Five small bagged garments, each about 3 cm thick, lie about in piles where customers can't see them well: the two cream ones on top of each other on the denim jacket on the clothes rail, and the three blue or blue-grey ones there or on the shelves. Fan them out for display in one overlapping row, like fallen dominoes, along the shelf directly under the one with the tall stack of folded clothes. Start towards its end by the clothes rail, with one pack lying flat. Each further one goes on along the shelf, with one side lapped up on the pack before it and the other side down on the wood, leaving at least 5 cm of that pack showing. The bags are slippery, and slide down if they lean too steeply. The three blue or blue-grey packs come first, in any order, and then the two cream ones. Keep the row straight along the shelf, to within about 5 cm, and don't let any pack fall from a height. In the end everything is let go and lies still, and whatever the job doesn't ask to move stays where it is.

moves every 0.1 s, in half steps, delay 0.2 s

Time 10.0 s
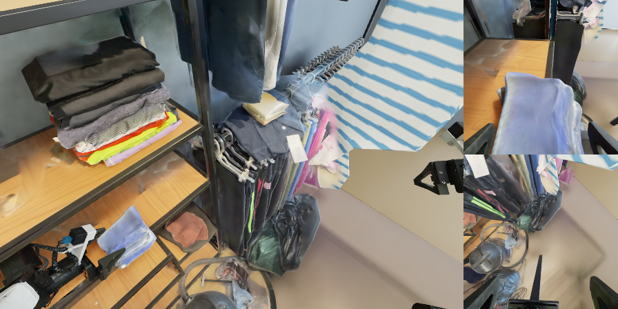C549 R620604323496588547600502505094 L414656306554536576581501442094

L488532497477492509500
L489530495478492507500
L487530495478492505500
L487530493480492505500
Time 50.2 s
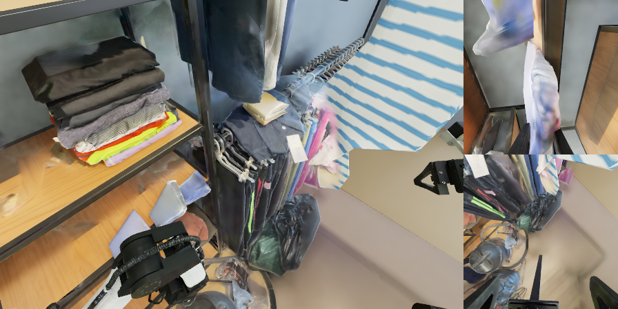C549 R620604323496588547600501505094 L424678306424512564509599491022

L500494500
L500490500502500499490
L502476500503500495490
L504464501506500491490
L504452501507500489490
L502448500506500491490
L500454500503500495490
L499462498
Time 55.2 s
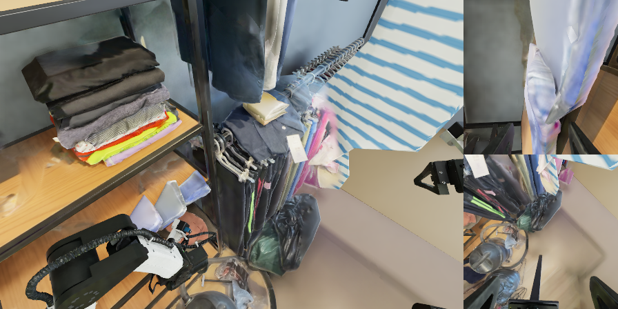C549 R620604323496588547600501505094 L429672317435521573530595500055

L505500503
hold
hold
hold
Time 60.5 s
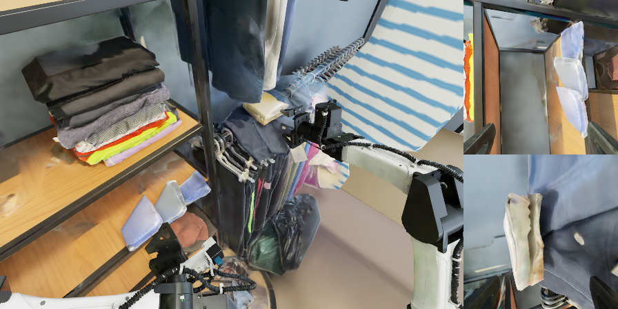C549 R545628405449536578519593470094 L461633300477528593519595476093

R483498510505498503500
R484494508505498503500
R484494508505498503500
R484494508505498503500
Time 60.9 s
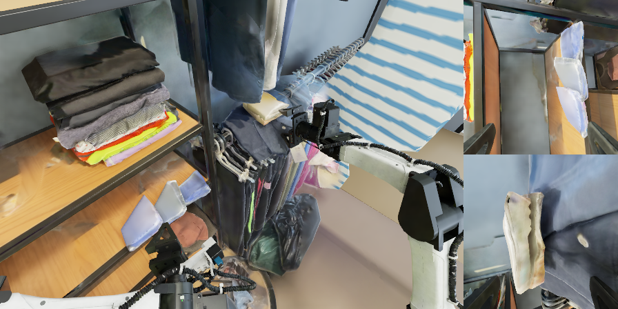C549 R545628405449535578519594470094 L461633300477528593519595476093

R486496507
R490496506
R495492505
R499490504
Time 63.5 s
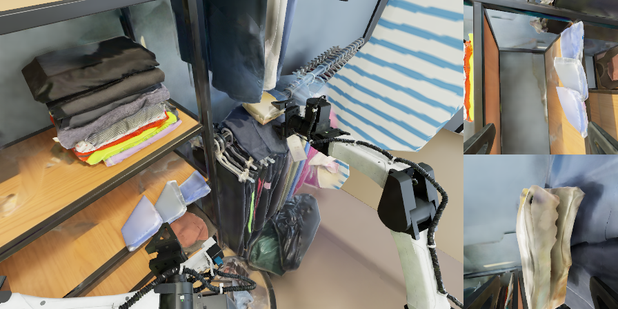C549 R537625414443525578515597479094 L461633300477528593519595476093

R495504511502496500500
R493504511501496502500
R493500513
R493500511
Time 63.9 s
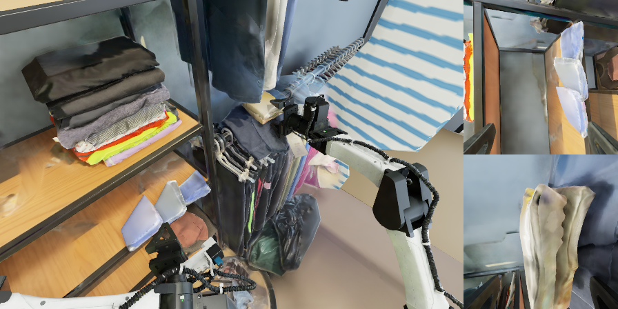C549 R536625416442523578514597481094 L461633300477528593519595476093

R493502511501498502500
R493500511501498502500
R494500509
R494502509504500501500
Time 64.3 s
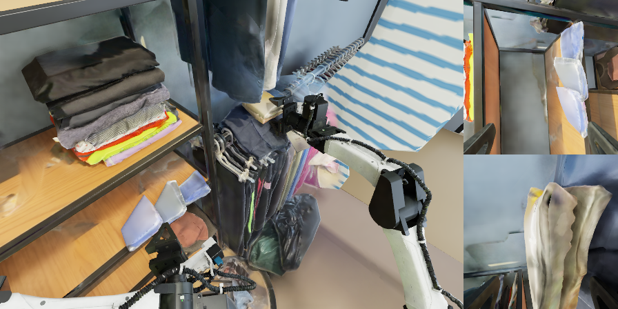C549 R535623417441521578512598483094 L461633300477528593519595476093

R494502507
R495502505
R495502505
R500500500500500500500
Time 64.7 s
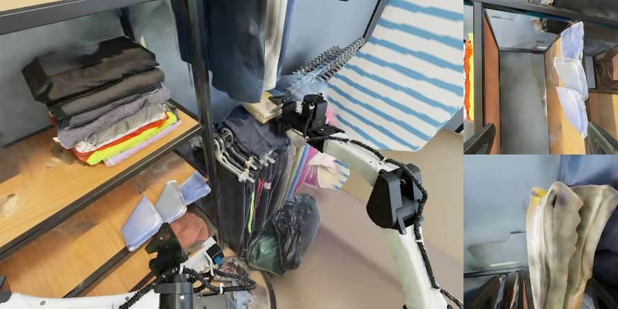C549 R534623418440520578511598483094 L461633300477528593519595476093

hold
hold
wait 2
R500500500500500500488
R500500500500500500488
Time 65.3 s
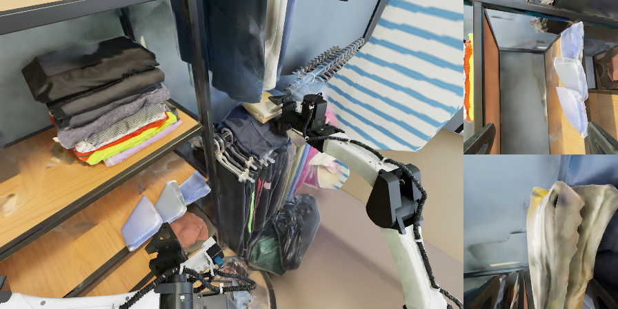C549 R534623418440520578511598483094 L461633300477528593519595476093

R500498500502500500493
R500492500
R500494500
R500494500
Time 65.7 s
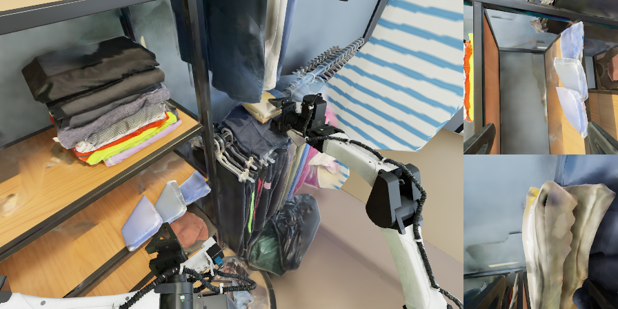C549 R534624418440521578511598482083 L461633300477528593519595476093

R500494500
R500494500
R500494500
R500494500
R500494500
R500494500
R500494500
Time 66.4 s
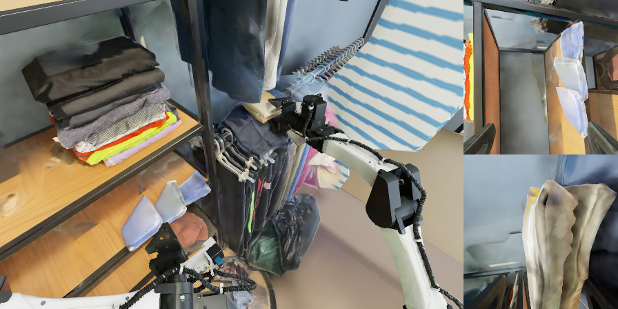C549 R534624418440520578511598483083 L461633300477528593519595476093

R500494500
R500494500
R500488500
R502482499
R502478499502500500505
R503472497504500501505
R503472497503500503509
R503474497501500502506
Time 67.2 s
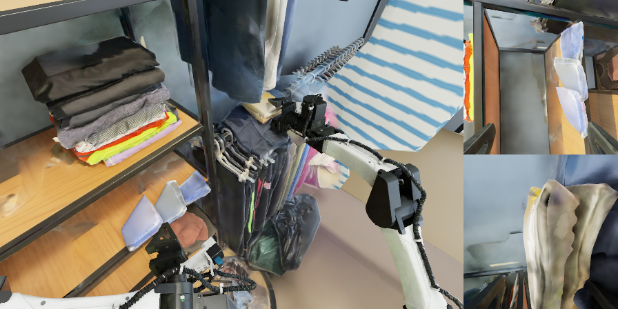C549 R534624418440520578511598483086 L461633300477528593519595476093

R503474497
R503478497
R503478497
R503478497
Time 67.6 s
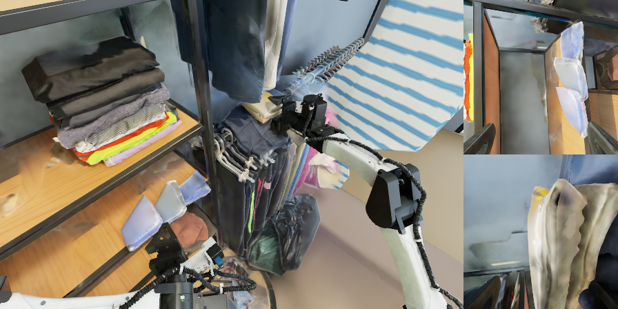C549 R534623419440519578510598484093 L461633300477528593519595476093

R503478497
R503478497
R503478497
R503480497
R503480497
R503482497
R503482497
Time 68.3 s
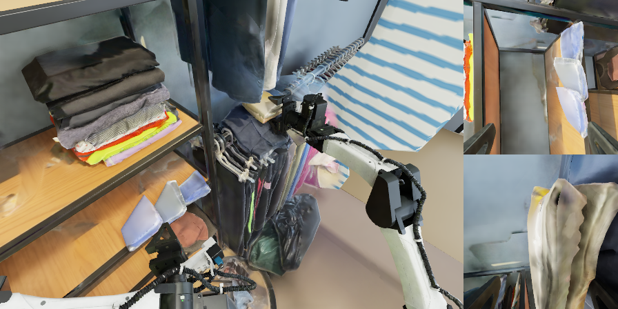C549 R534623418440519578510598483093 L461633300477528593519595476093

R503482497
R503482497
R502484499
R502484499
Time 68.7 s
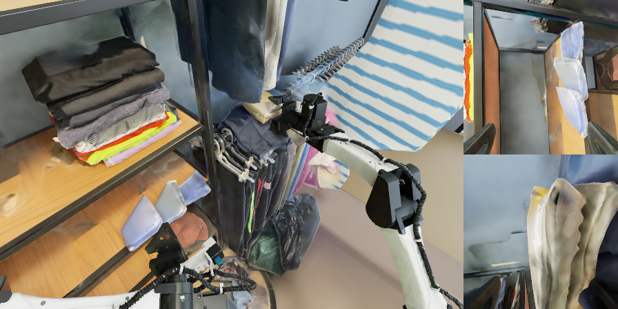C549 R534623418440520578510598483093 L461633300477528593519595476093

R502484499
R502484499
R502484500
R502486500
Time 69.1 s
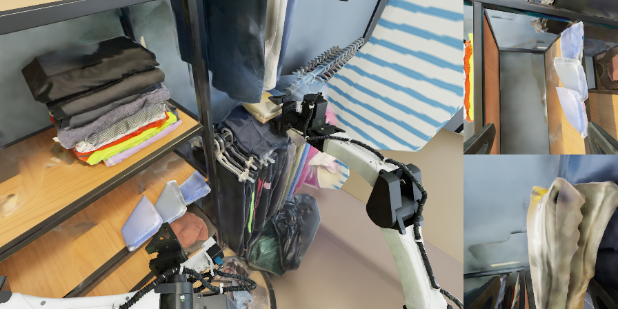C549 R534623418440520577510598482093 L461633300477528593519595476093

R502486500
R502486500
R502488500
R502490500
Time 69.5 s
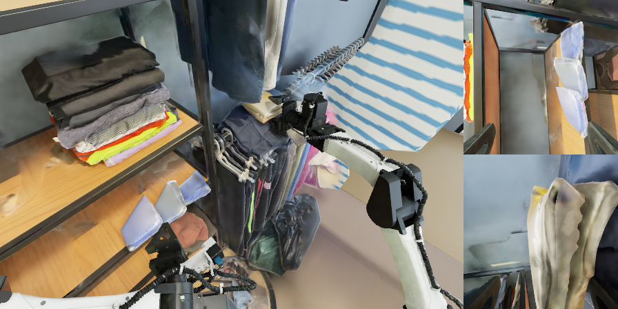C549 R534622418440520577510598482093 L461633300477528593519595476093

R500492500
R500494502
R500496502
hold
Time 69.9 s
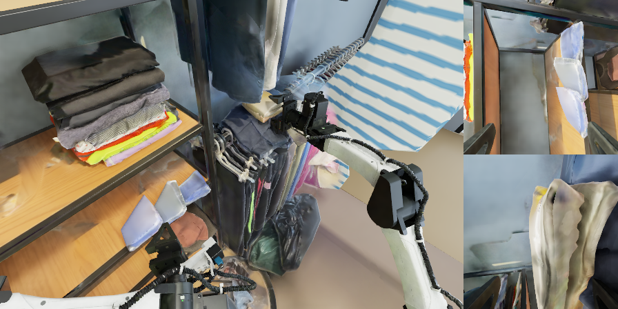C549 R534621418440520578510598483093 L461633300477528593519595476093

hold
R500496498
R503496497
R503496495502500499500
R506498493
R506502491
R506506491499500498500
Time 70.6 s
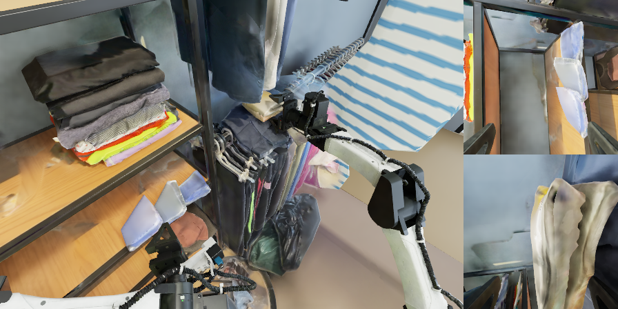C549 R535620418440519578510598483093 L461633300477528593519595476093

R503508495
R500510498
R500512498
R500514498
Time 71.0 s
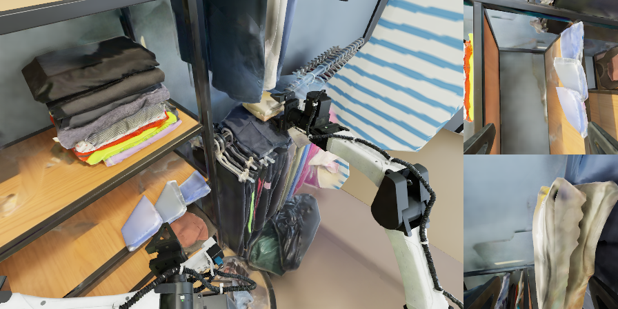C549 R535619417440519578510598483093 L461633300477528593519595476093

R502514499
R500514498
R500512500
R500510500
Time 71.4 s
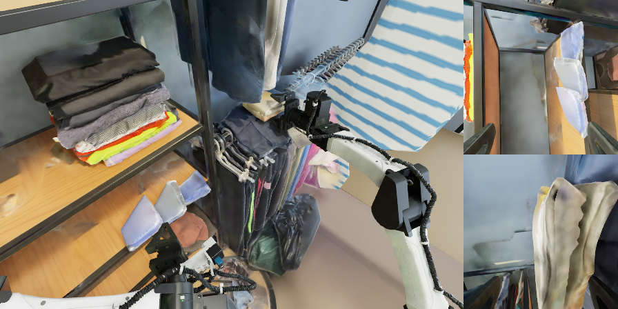C549 R535619416440520578510598483093 L461633300477528593519595476093

R500510502
R500510502
R500508502
R500508502
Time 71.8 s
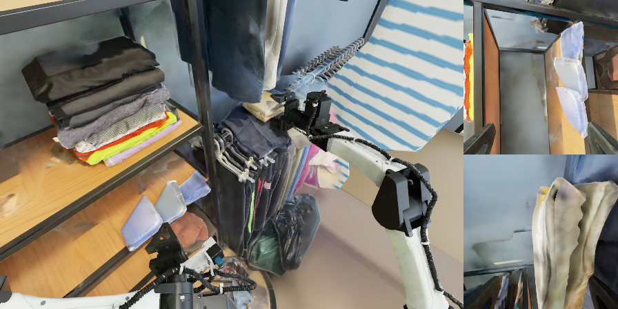C549 R535619416440520578510598483093 L461633300477528593519595476093

R500508502
R500512500
R502518500499500498500
R502522499
R503522497495500497500
R501520496495500497500
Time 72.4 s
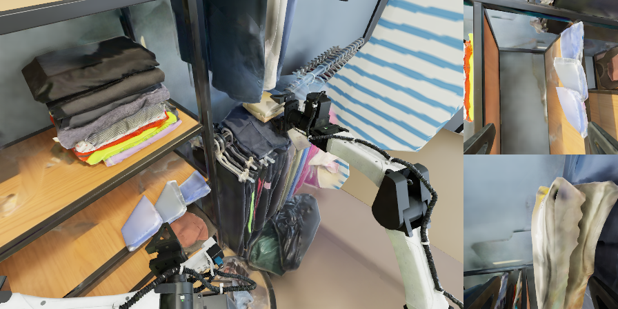C549 R535620416440520578511598483093 L461633300477528593519595476093

R503518497495500497500
R503518497495500497500
R503516497494500499500
R501512496
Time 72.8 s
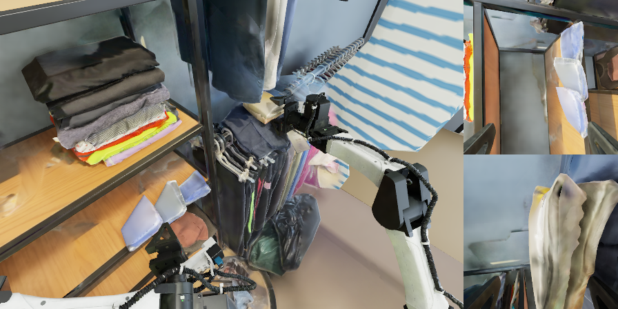C549 R536622416440521578512598483093 L461633300477528593519595476093

R501510496
R500510498
R502510499
R500510498
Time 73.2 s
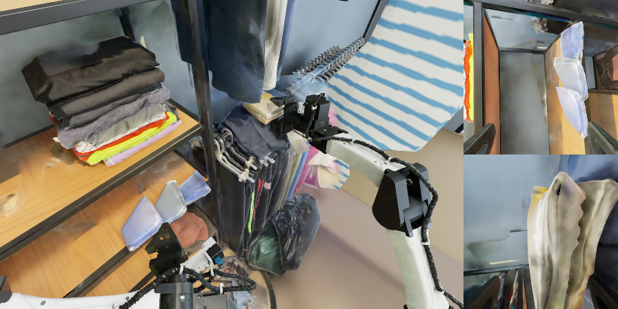C549 R536622416440521577512598483093 L461633300477528593519595476093

R500510498
R500510498
R500510498
R500508498
R500508498
R500508498
R500508498
R500508498
R500506498
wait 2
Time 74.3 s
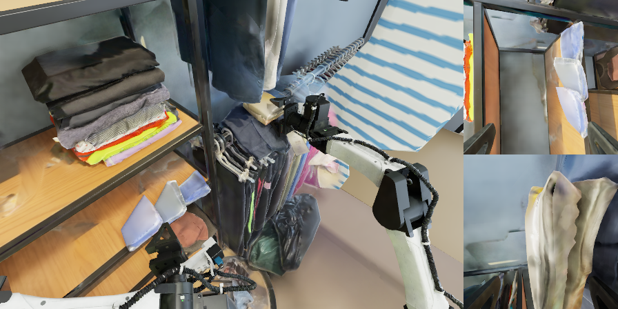C549 R536623416441522577513597482093 L461633300477528593519595476093

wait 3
R502500500
R502502499498500500500
R505506495499500498500
R506510491497500495500
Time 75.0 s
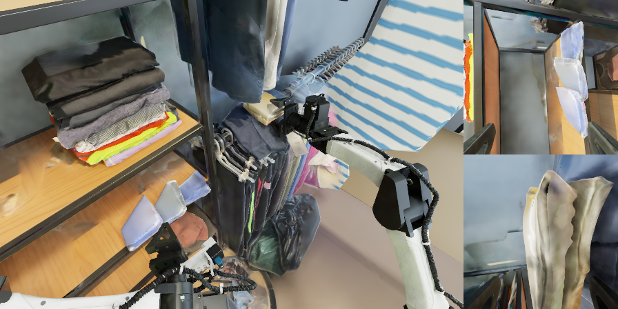C549 R536624415441523577513597481093 L461633300477528593519595476093

R506510493
R508510494
R510514492497500495500
R513514489498500493500
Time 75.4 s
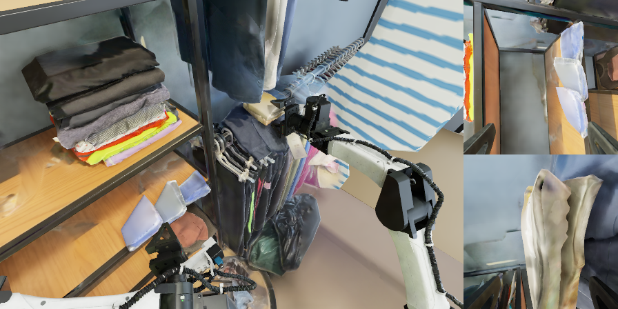C549 R536624414441524577513597479093 L461633300477528593519595476093

R510514494499500494500
R512516495499500494500
R514518495498500493500
R516520492498500493500
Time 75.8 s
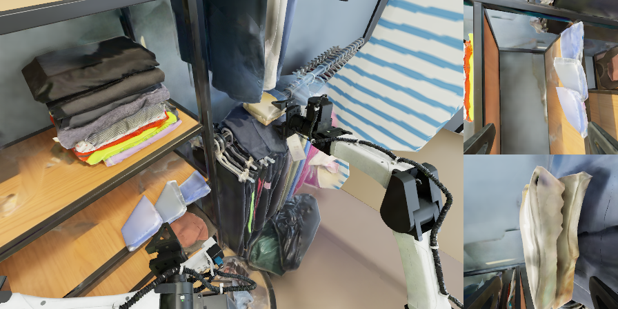C549 R537624412441526576514597478093 L461633300477528593519595476093

R518522494498500491500
R518526494498500491500
R518530494498500491500
R518536494496498491500
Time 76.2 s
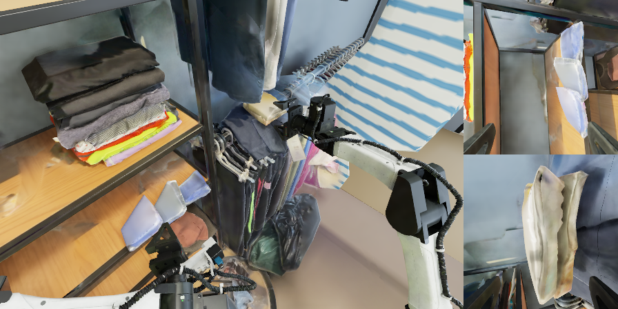C549 R539622410441527576514596477093 L461633300477528593519595476093

R516540494494498490500
R516540494494498490500
R514542491494498490500
R513542491494498490500
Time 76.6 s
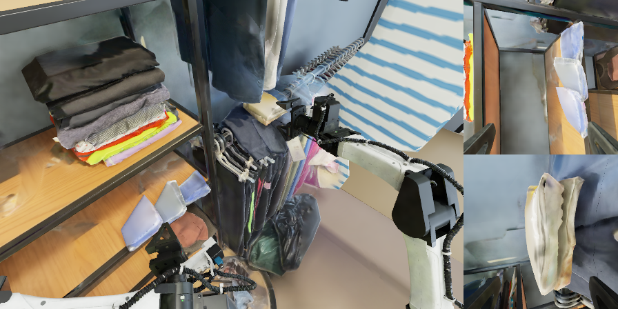C549 R541622408442527577515596477093 L461633300477528593519595476093

R510542492494498492500
R511540497494498492500
R508540500496498493500
R508540502496496493500
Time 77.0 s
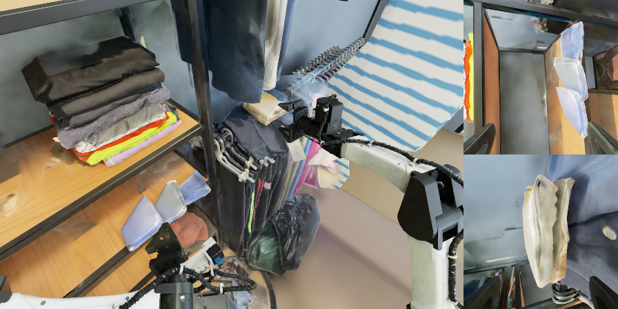C549 R542622406442529577516596476093 L461633300477528593519595476093

R505542503496496493500
R503540503496496493500
R501540502496496493500
R501540502496496493500
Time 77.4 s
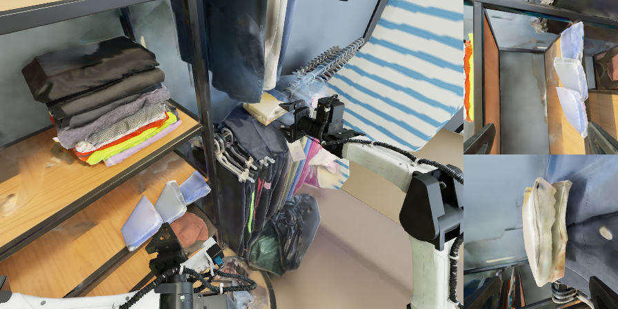C549 R543622406443529577516596476093 L461633300477528593519595476093

R501538502496498493500
R501536502495498495500
R500534502495498497500
R497530503494500499500
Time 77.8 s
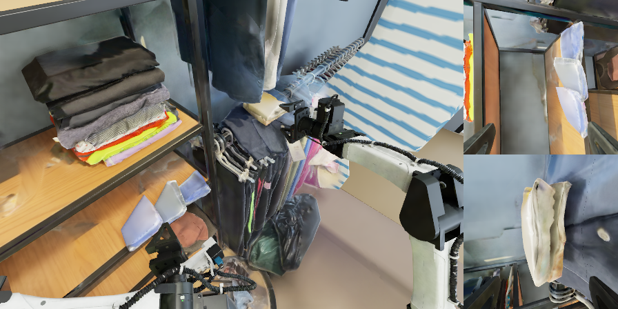C549 R543623406442529576518596477093 L461633300477528593519595476093

R497528503
R497526503
R499526504
R499524504
R499522504
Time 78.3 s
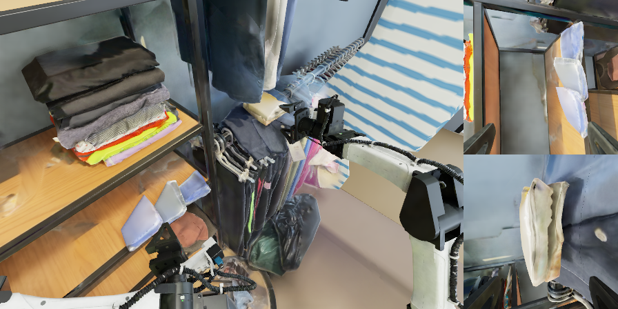C549 R544623406442530576519595477093 L461633300477528593519595476093

R500514502
R500504500
hold
hold
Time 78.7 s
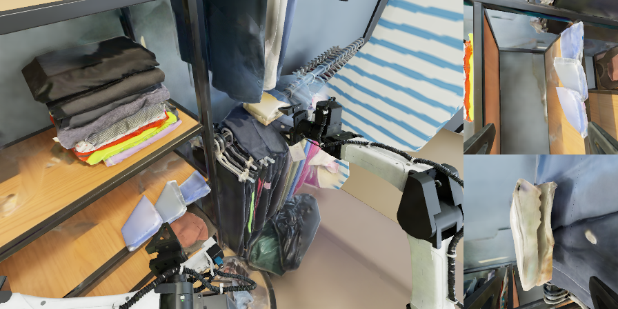C549 R543627406442532575519595475093 L461633300477528593519595476093

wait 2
R498496500
R496494501
R491490502
R488488505501500502500
R490486506
R484484508
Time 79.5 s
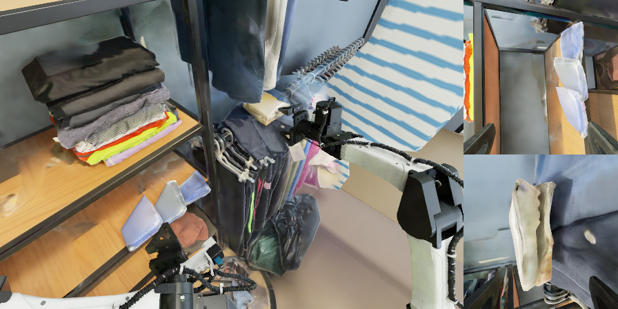C549 R543627406442532575519595474093 L461633300477528593519595476093

R479478509505500503500
R475474508507500504500
R473474508506500501500
R473474510508500502500
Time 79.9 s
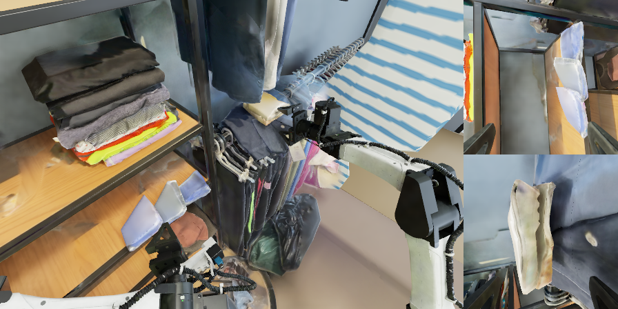C549 R543627407442531575518595474093 L461633300477528593519595476093

R472472512507500504500
R475476510505500503500
R472478512505500503500
R477480509506502501500
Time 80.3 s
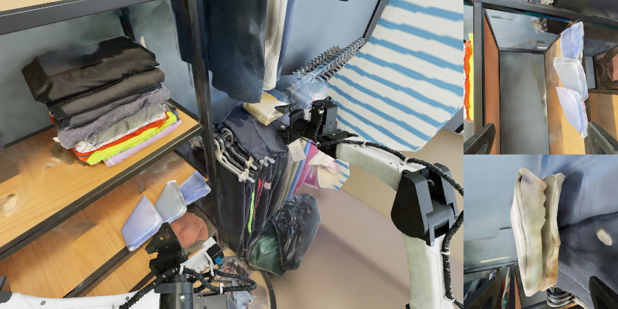C549 R540626408441530575517595476093 L461633300477528593519595476093

R480480505
R483480504
R486480507
R486482505
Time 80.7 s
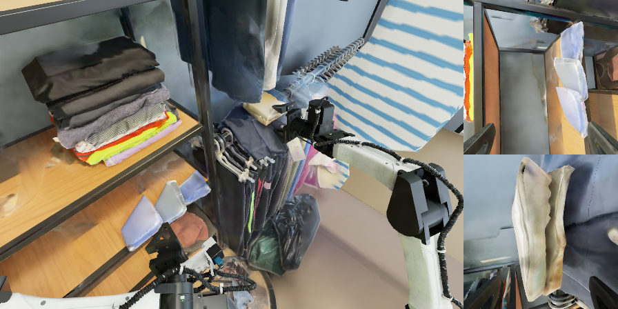C549 R538626408441529576517596477093 L461633300477528593519595476093

R487486503
R487488501
R487488501
R487490501
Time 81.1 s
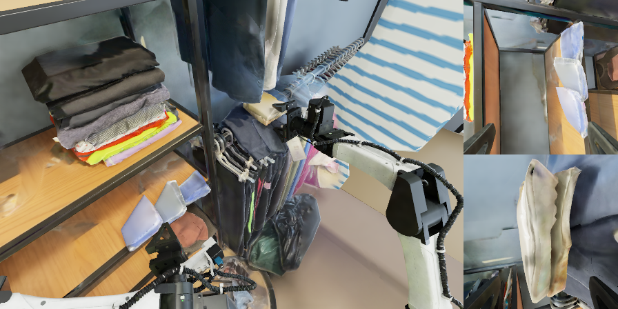C549 R538625409442528576517596478093 L461633300477528593519595476093

R487492501
R494496501
hold
R506502501
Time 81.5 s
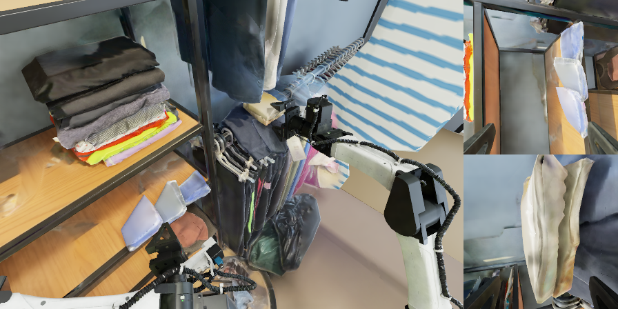C549 R536623409441527576516596479093 L461633300477528593519595476093

R506502501
R504500501
R504500501
R504498501
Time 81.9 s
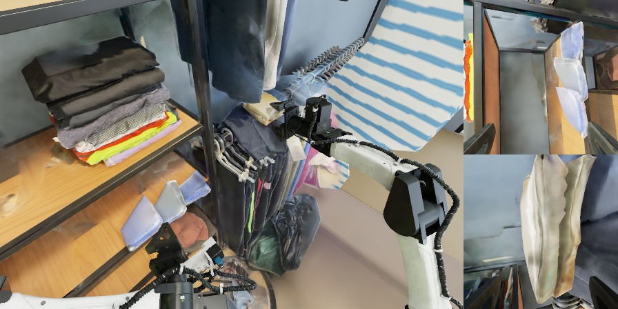C549 R536623409441527576517596478093 L461633300477528593519595476093

R504498501
R504498501
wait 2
R498498501
R497498503501498502500
R492498506
R487498509503498503500
R483500512
R485500513503500503500
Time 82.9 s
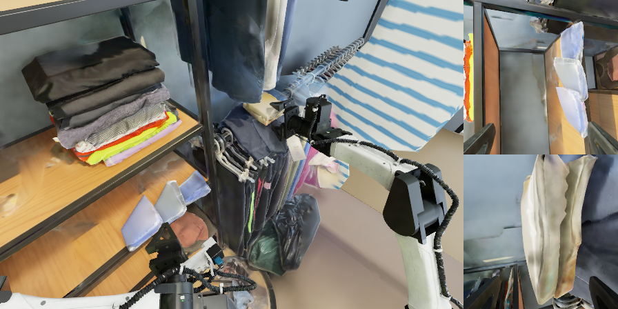C549 R535623410441527576516596478093 L461633300477528593519595476093

R483500510
R481500510503500503500
R477498509
R475498508503498503500
